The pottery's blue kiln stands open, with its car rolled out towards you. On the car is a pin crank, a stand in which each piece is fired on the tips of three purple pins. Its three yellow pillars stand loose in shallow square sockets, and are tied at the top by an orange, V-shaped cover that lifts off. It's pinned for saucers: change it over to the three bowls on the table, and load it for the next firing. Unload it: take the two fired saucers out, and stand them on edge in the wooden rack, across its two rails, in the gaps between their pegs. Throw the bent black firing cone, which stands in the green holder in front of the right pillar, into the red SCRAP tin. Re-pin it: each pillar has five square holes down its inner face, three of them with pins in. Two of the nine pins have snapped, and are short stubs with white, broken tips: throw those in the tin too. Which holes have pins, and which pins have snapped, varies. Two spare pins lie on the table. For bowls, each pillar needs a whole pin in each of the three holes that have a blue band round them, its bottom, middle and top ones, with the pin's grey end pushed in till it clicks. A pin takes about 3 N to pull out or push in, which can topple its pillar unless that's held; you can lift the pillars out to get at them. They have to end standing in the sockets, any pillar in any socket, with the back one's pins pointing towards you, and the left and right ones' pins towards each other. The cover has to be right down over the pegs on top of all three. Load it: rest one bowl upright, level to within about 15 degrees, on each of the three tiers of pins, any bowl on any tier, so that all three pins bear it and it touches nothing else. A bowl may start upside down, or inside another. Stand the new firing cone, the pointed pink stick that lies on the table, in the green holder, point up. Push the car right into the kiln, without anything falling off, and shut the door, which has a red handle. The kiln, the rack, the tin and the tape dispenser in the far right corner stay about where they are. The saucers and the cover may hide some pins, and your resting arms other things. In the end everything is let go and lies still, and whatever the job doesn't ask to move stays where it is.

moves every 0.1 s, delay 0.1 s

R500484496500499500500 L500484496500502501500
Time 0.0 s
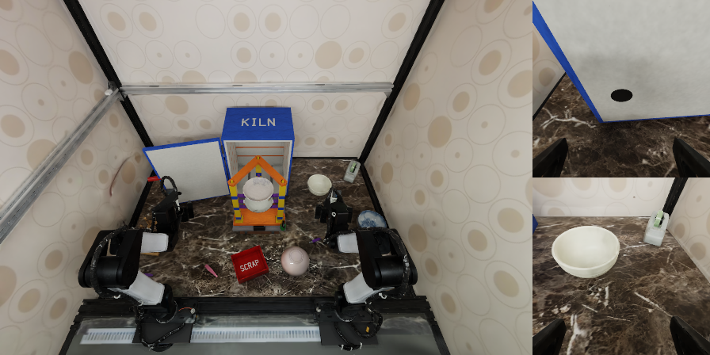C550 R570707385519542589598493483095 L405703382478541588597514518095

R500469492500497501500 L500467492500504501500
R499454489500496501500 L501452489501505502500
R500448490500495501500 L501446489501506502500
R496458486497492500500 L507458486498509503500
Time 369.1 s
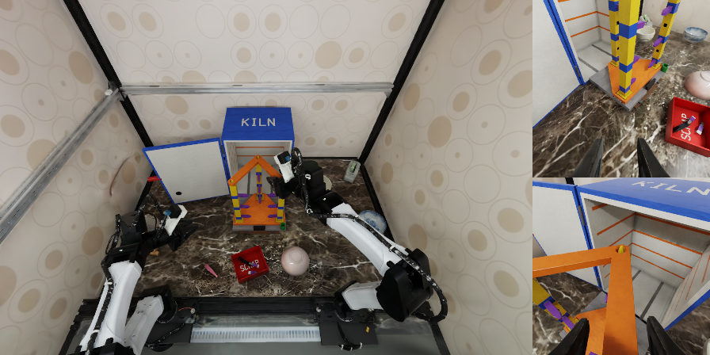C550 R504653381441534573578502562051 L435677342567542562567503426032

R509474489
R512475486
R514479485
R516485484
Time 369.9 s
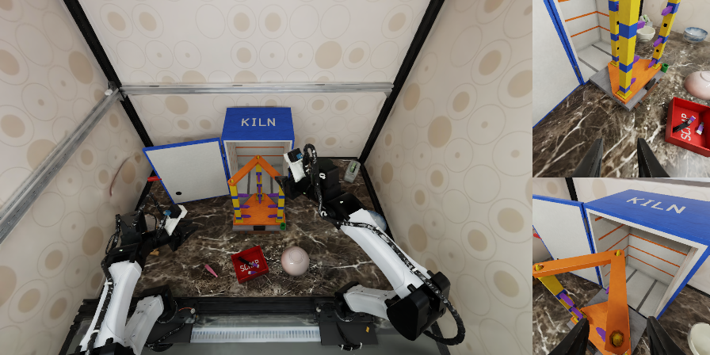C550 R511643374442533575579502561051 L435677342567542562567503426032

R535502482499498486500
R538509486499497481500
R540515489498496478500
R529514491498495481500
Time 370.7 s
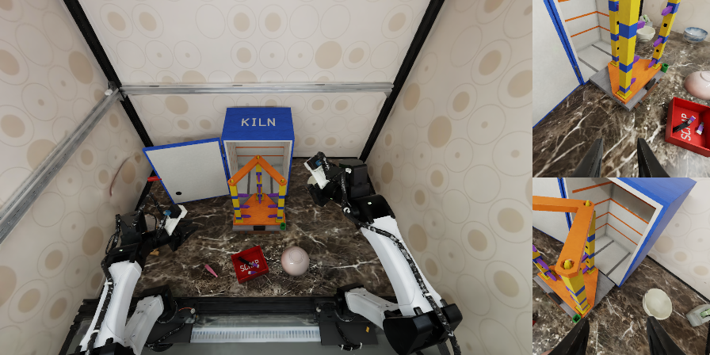C550 R534647369456550574577479560051 L435677342567542562567503426032

R514528507495490481500
R512529510495490482500
R511528513495490481500
R510524513496492484500
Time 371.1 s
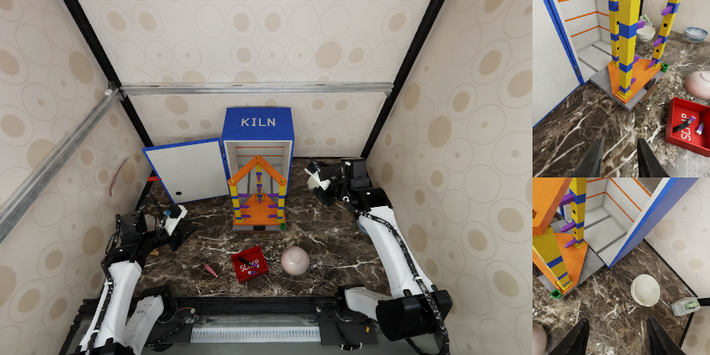C550 R542657373464563568566466567051 L435677342567542562567503426032

R513528517495492482500
R516528518495492481500
R514522516496494484500
R515526517495493483500
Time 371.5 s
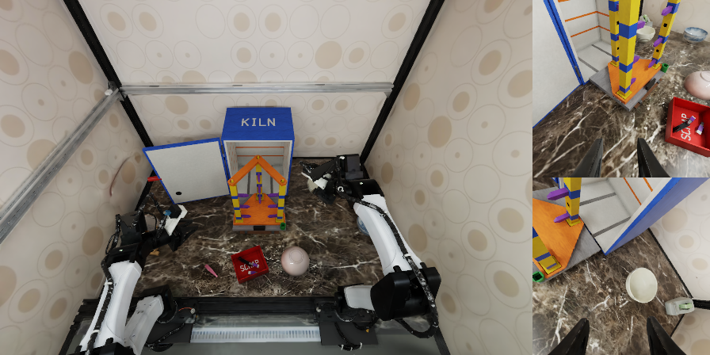C550 R545666378470572562555460573051 L435677342567542562567503426032

R517528518495492482500
R515522515495493485500
R516527517493492484496
R517528518492490484500
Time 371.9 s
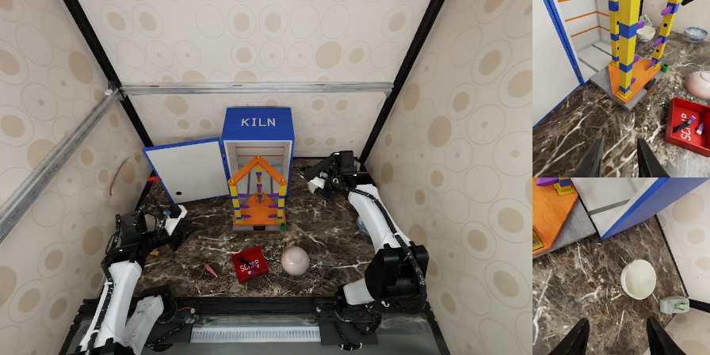C550 R549674383476579557546457578051 L435677342567542562567503426032

R514524516493491486500
R516530515491490486494
R516532515489488486494
R515527514490489488500
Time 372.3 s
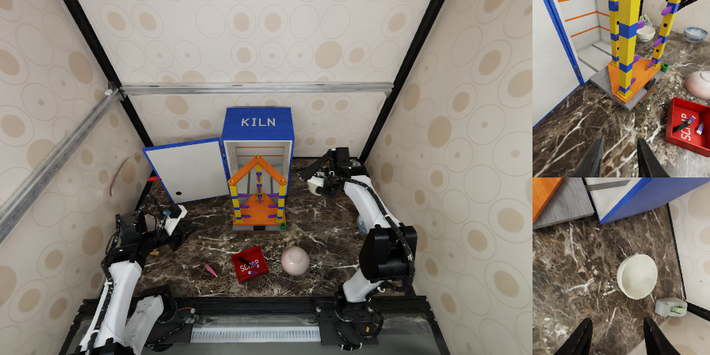C550 R553681389483584551534457584045 L435677342567542562567503426032

R516530514489489487494
R515529510489489487494
R514528511489489488500
R511522504490492491500
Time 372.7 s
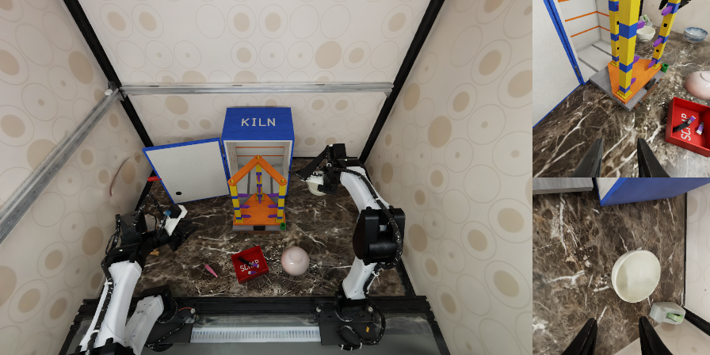C550 R557689397489590542519460590037 L435677342567542562567503426032

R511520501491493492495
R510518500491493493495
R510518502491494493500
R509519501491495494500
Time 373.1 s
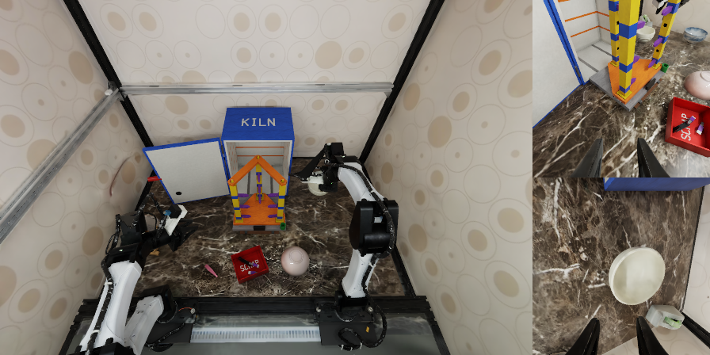C550 R560693400493592537510463593032 L435677342567542562567503426032

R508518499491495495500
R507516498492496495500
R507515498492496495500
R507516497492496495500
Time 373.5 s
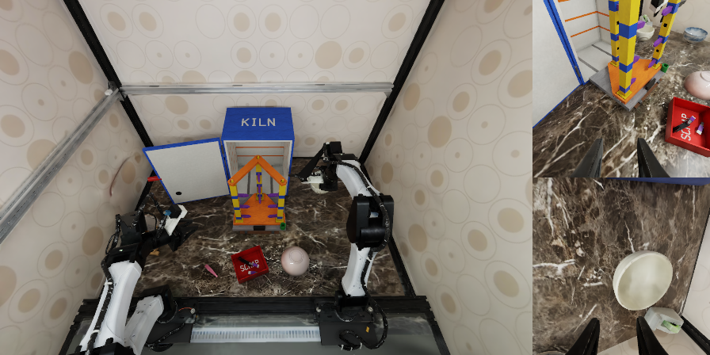C550 R561696402495594534506466594032 L435677342567542562567503426032

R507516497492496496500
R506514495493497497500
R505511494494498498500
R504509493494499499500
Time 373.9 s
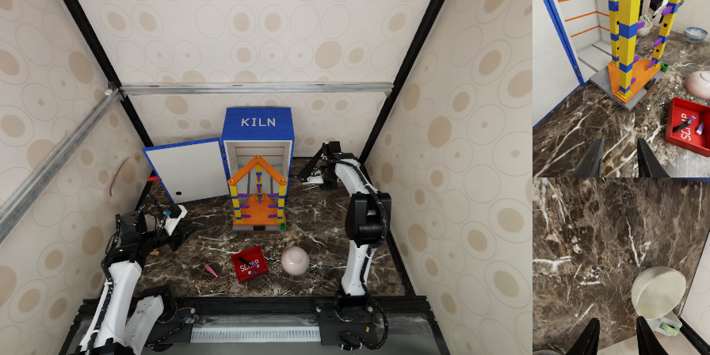C550 R562698403497594533502467595032 L435677342567542562567503426032

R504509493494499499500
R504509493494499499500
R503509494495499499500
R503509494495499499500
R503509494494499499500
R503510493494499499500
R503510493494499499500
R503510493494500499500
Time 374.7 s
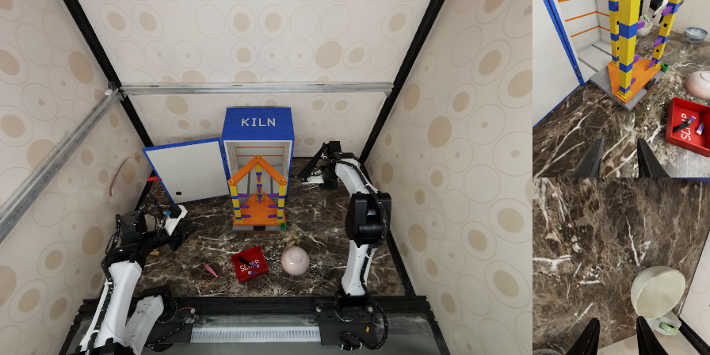C550 R562698403497594533501467595032 L435677342567542562567503426032

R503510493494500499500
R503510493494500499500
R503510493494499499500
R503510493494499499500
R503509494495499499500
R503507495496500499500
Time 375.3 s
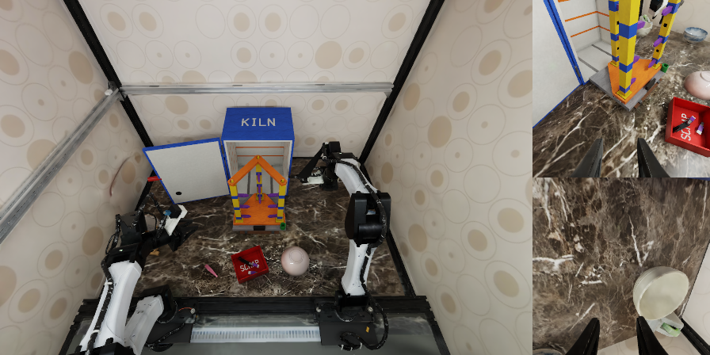C550 R562699403498595531501469595032 L435677342567542562567503426032

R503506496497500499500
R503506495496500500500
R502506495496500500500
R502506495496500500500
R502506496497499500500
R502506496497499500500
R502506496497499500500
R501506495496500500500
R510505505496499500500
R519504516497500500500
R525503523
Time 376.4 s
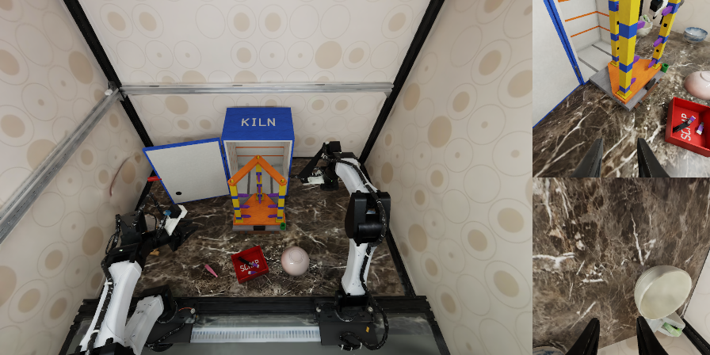C550 R563699403498595530501470595032 L435677342567542562567503426032

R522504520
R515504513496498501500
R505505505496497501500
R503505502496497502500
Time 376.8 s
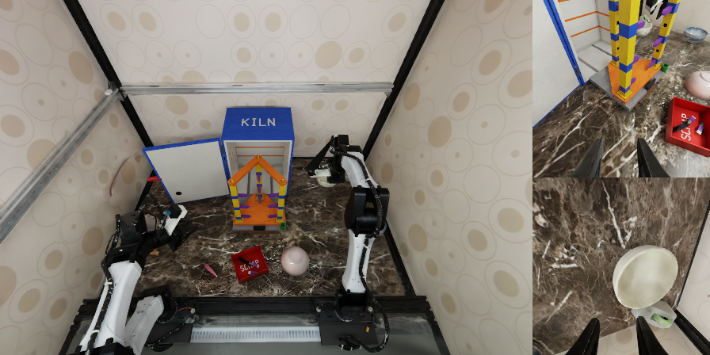C550 R573698413501595532503468595032 L435677342567542562567503426032

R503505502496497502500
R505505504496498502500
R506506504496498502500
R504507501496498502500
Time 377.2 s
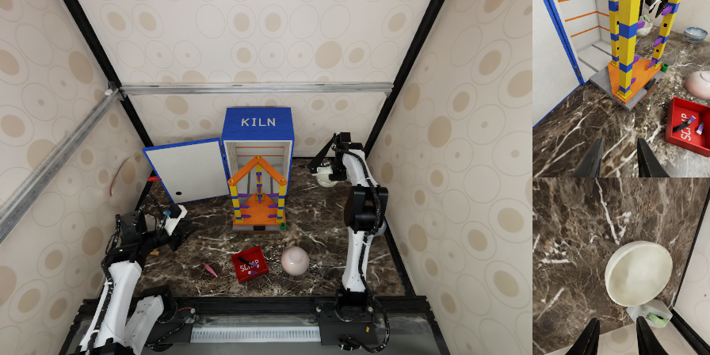C550 R575698416500595532502468595032 L435677342567542562567503426032

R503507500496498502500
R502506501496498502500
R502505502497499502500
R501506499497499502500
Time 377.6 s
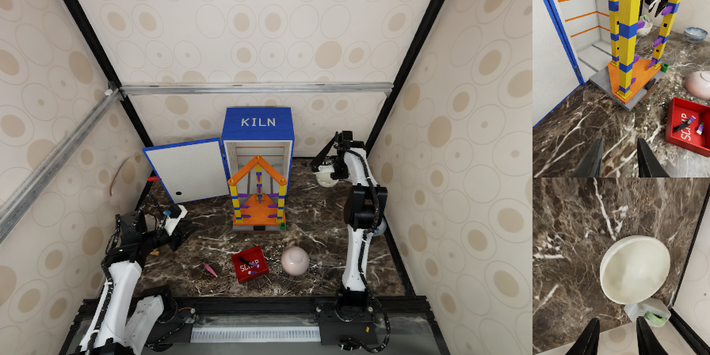C550 R577698417500595531501469595032 L435677342567542562567503426032

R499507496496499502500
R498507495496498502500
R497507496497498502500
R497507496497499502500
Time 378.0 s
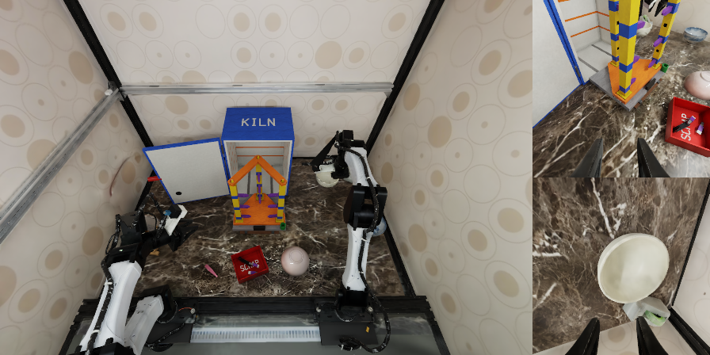C550 R577698418500595531501469595032 L435677342567542562567503426031

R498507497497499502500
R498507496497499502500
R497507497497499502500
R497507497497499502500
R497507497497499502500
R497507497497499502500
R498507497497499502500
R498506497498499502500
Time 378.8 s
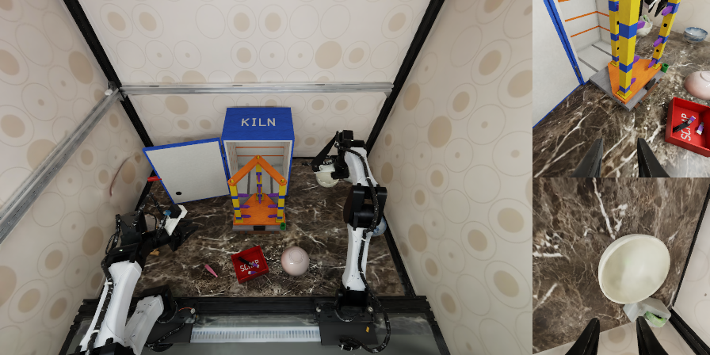C550 R577698418500595530501470595032 L435677342567542562567503426031

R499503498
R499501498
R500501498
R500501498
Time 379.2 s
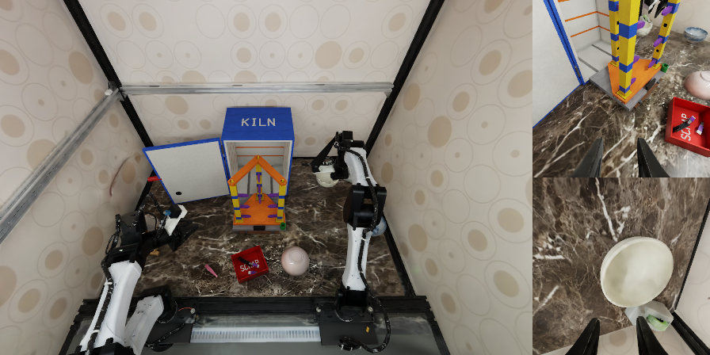C550 R577699418499596529501471596032 L435677342567542562567503426031

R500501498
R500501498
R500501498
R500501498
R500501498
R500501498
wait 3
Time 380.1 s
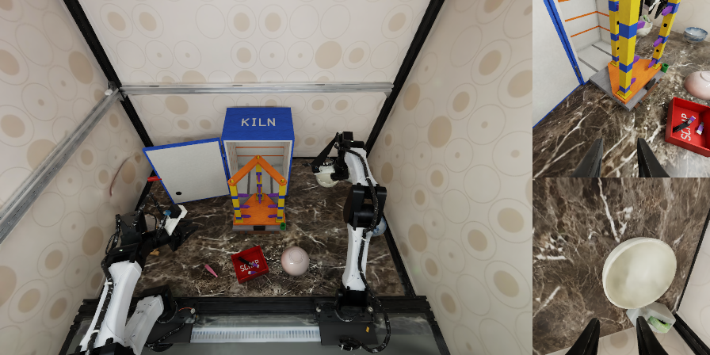C550 R577700417498596528501472596032 L435677342567542562567503426031

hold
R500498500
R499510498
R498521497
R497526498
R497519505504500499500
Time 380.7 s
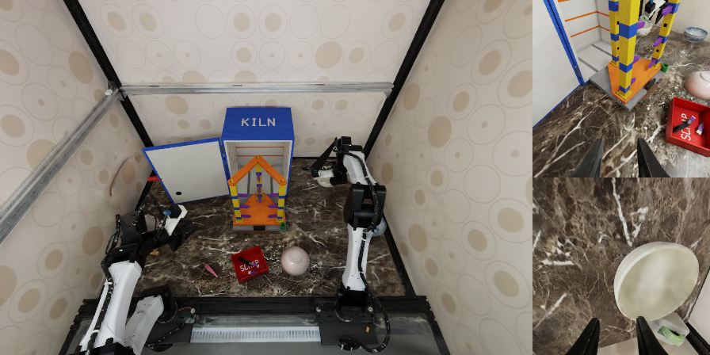C550 R577706415498597524501476597032 L435677342567542562567503426031

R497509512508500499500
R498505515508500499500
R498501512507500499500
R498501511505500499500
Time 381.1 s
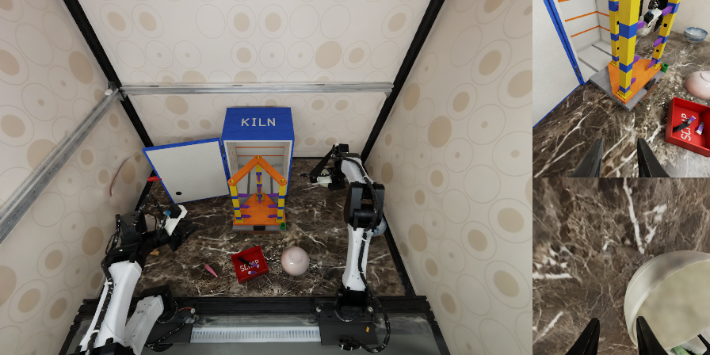C550 R577715414498597524501476597032 L435677342567542562567503426031

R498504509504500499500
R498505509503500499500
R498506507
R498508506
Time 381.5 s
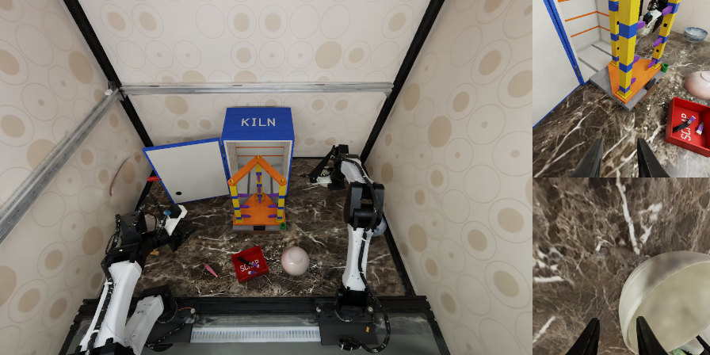C550 R577716416498596527501473596032 L435677342567542562567503426031

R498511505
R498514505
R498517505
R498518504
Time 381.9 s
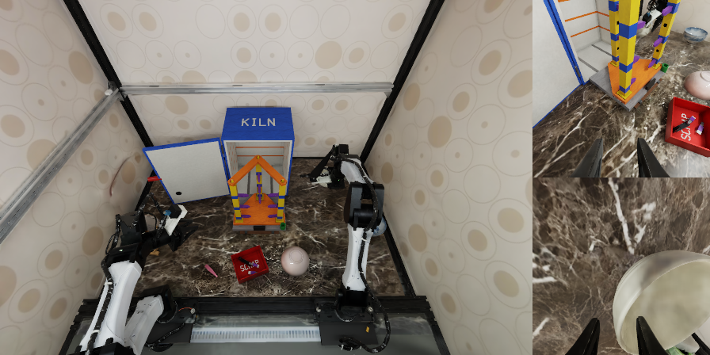C550 R577716417498596529501471596032 L435677342567542562567503426031

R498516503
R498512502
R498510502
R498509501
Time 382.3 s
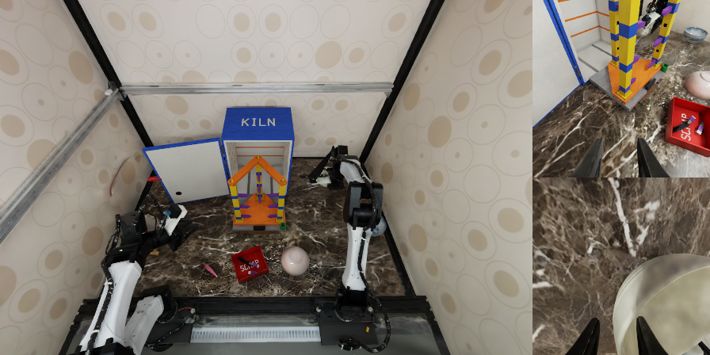C550 R577718418498596529501471596032 L435677342567542562567503426031

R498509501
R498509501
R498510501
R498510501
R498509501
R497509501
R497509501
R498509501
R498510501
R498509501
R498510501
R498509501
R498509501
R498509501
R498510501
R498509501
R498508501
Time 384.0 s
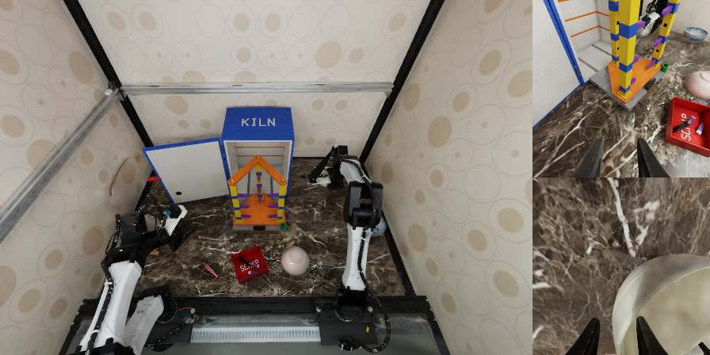C550 R577718418498596529501471596032 L435677342567542562567503426031

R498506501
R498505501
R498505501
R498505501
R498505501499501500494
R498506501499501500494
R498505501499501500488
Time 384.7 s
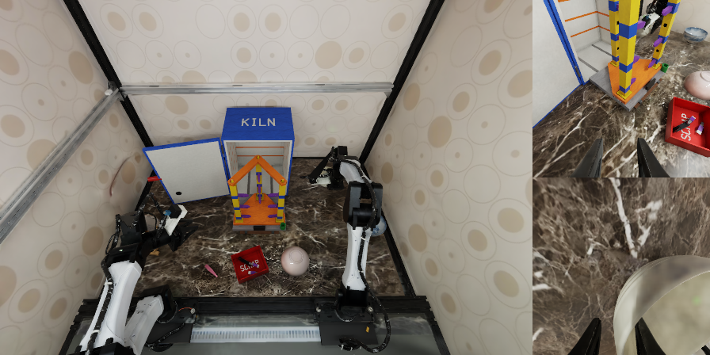C550 R577719418498596528501472596028 L435677342567542562567503426031

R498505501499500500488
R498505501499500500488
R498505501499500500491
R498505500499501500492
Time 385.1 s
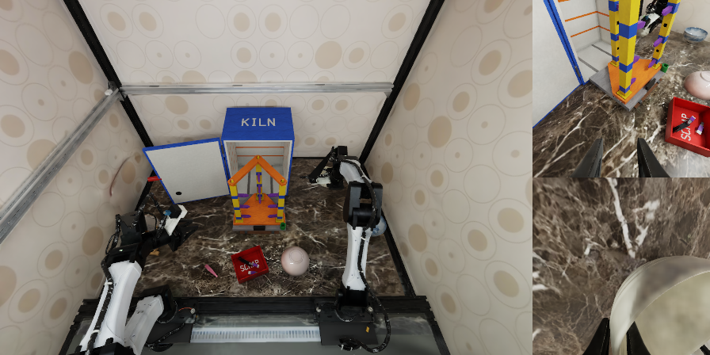C550 R577719418498596529501471596013 L435677342567542562567503426031

R498504501500501500494
R498502502500501499495
R498502502500500499495
R499502502500501499495
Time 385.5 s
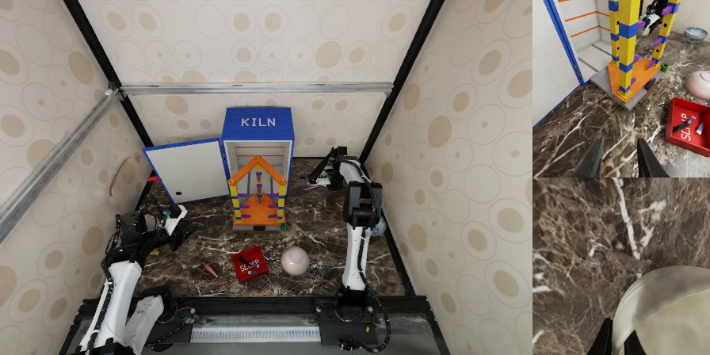C550 R577720418498596528501472596009 L435677342567542562567503426031

R499502502500501499504
R498502502
R498502502
R499502502
R499502502
R499502502
R498502502
R499502502
R499502502
R499502502
R498502502
R499502502
R499502502
R498502502
R499502502
R499502502
R498502502
R499502502
R499502502
R499502502
R498502502
R499502502
R499502502
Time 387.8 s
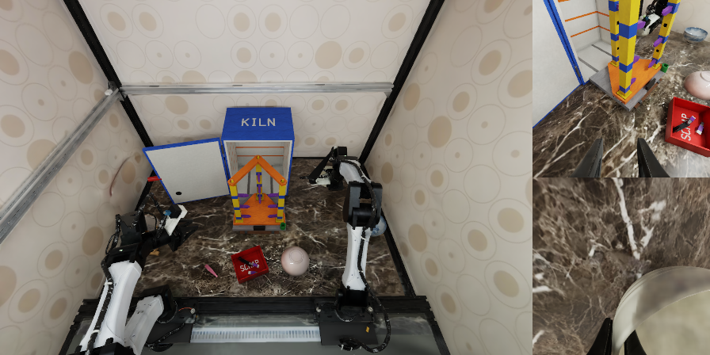C550 R577720418498596527501473596009 L435677342567542562567503426031

R499502502
R499502502
R499490501
R499478501
R497469493
R496460486
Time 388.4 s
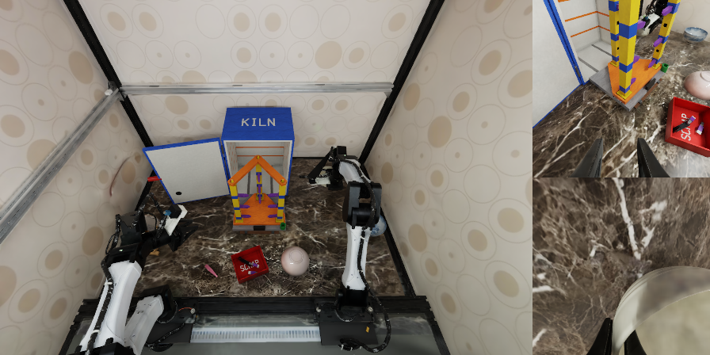C550 R577720417499597526501474597009 L435677342567542562567503426031

R494457475502499500500
R492451466504499500500
R491447464506499500500
R491448465507499499500
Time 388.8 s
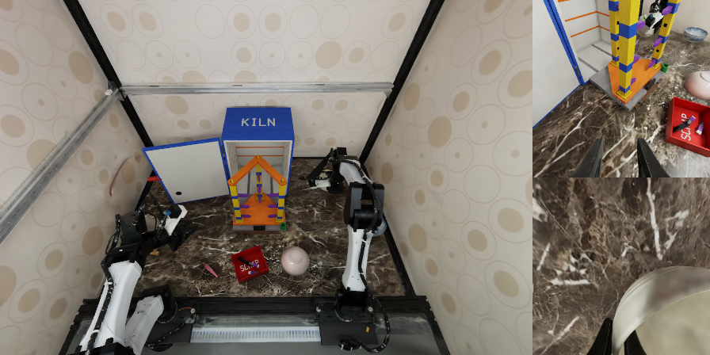C550 R575716408498598520501480598009 L435677342567542562567503426031

R491453466507499499500
R492459464506500499500
R495466475506500500500
R495466475506500500500
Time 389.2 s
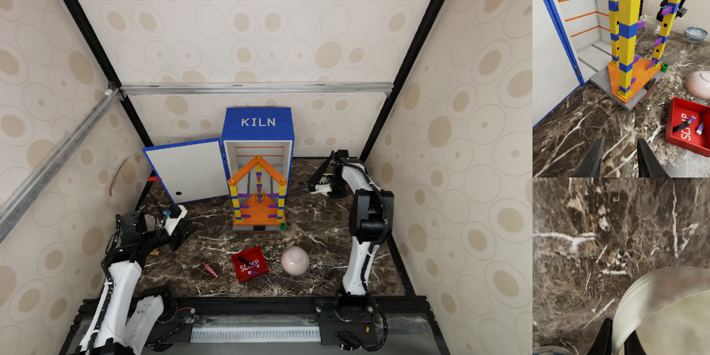C550 R571708395498598520500480598009 L435677342567542562567503426031

R494466472506500499500
R491466462506500499500
R492467473506500500500
R491469473507500500500
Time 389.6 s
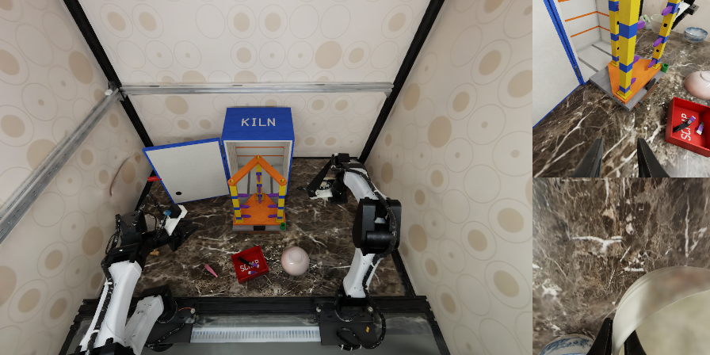C550 R569703385498598520499480598009 L435677342567542562567503426031

R491474470506500500500
R487477461505500500500
R490477473505500500500
R489478473506500500500
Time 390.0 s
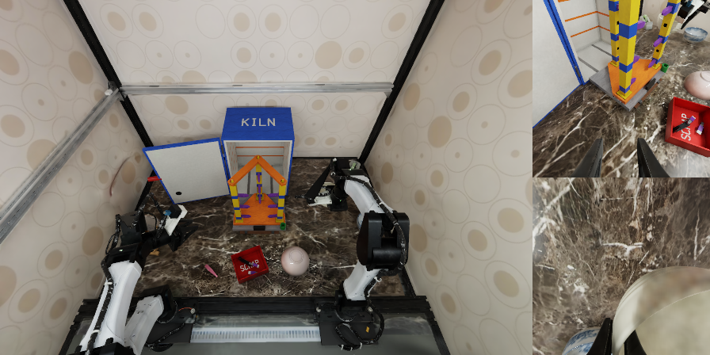C550 R565699375498598520498480598009 L435677342567542562567503426031

R488483470506501499500
R484486461505500499500
R488484472505500500500
R488484473506501500500
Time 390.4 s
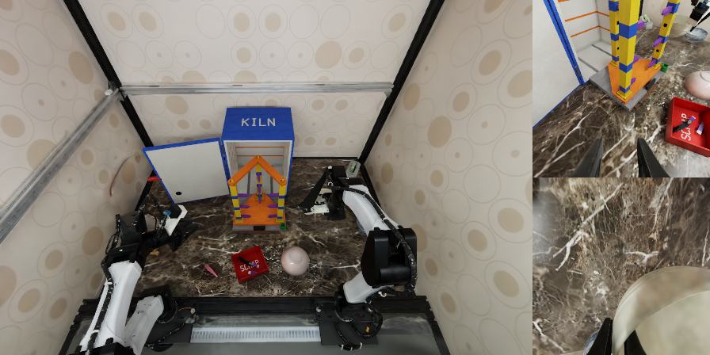C550 R560697365498598520497480598009 L435677342567542562567503426031

R488487471506502500500
R483489462505501500500
R488487472505501500500
R489488472505502500500
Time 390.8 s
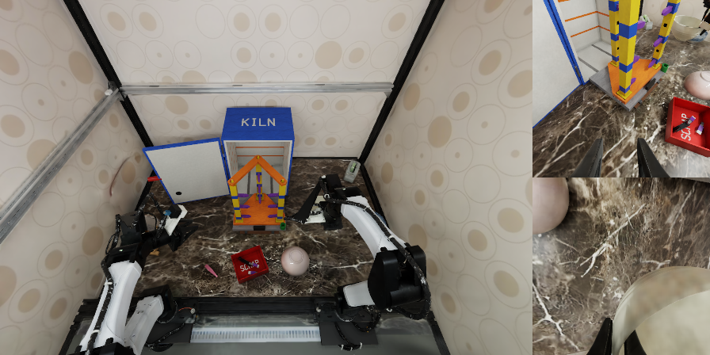C550 R555696355498598521495479598009 L435677342567542562567503426031

R488490469505503500500
R484492461504502500500
R490491471504503501500
R488492473504504501500
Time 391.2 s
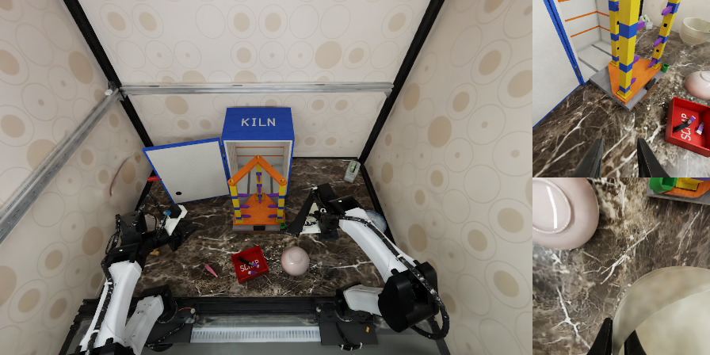C550 R549695345498598522493478597009 L435677342567542562567503426031

R484494474504504500500
R478495469505503500500
R473495472505504501500
R472495477505506501500
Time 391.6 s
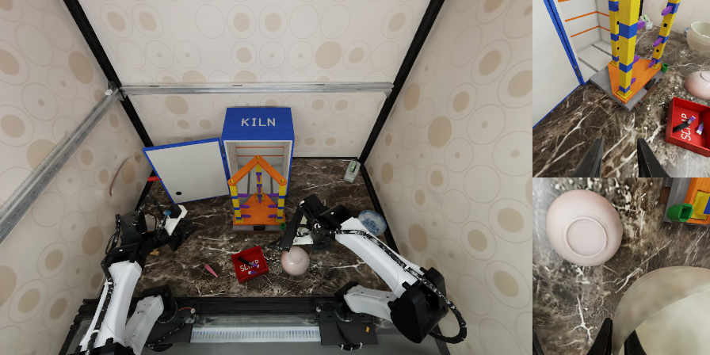C550 R541695335498597522490478597009 L435677342567542562567503426031

R470496482506507502500
R468497486506507502500
R466495490507507503500
R462493494507507504500
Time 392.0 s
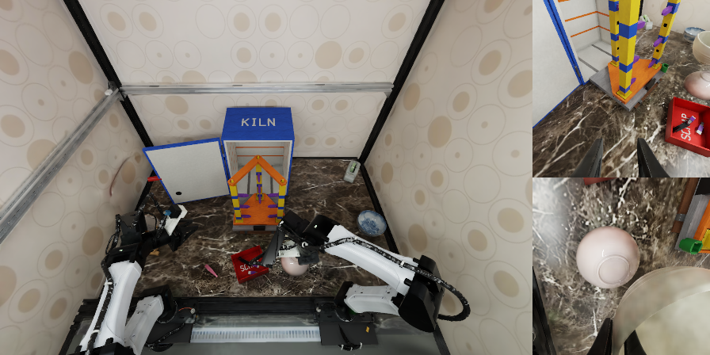C550 R530697326500597522488478597009 L435677342567542562567503426031

R471489501508507505500
R468489504509507506500
R465490504509506506500
R457492502509504506500
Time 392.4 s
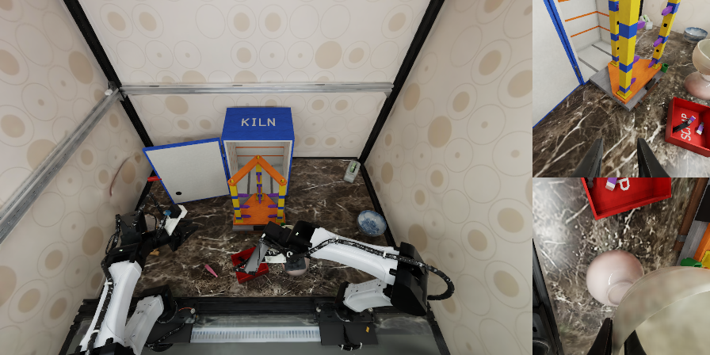C550 R520698323501597524490476597009 L435677342567542562567503426031

R468491504508503506500
R467492508508503507500
R464493512508503507500
R456495512508502507500
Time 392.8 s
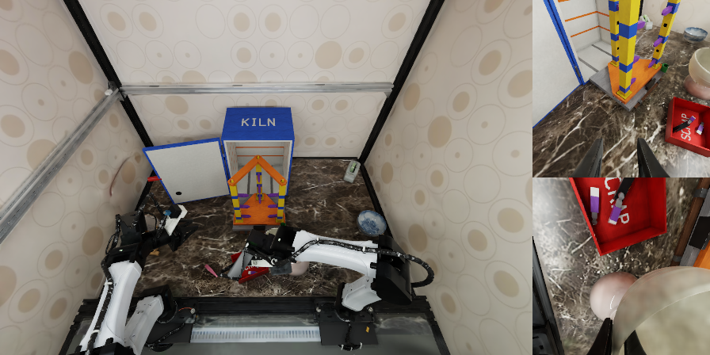C550 R510699322500597526491474596009 L435677342567542562567503426031

R455499517508501507500
R459499521508501508500
R471495521508502507500
R481495524507501507500
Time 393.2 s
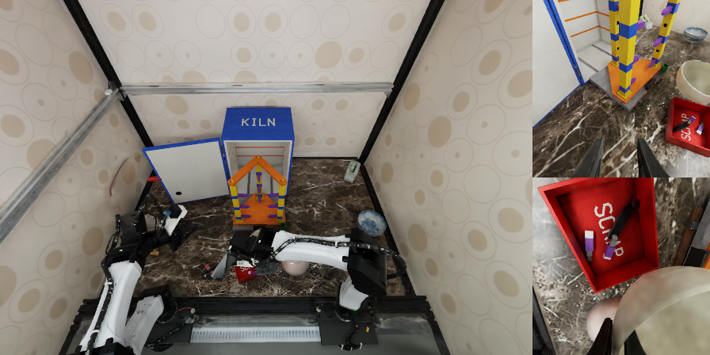C550 R498704323499596527491473596009 L435677342567542562567503426031

R489494527507501506500
R492495529507501505500
R494493524506500504500
R494493521506499504500
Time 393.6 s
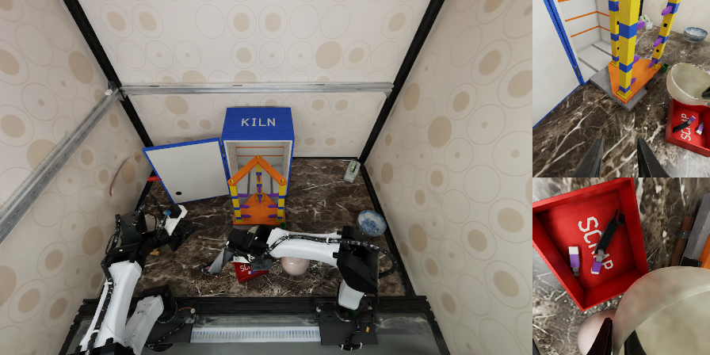C550 R495707328497596529493471595009 L435677342567542562567503426031

R495492519506499504500
R495493520505499504500
R497494520505499503500
R497495519505499503500
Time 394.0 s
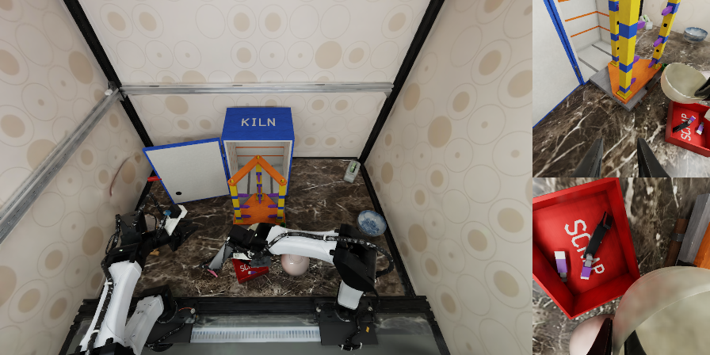C550 R494708332497595530493470595009 L435677342567542562567503426031

R497494517505499503500
R497494517504499503500
R498493514504499503500
R498492512504499503500
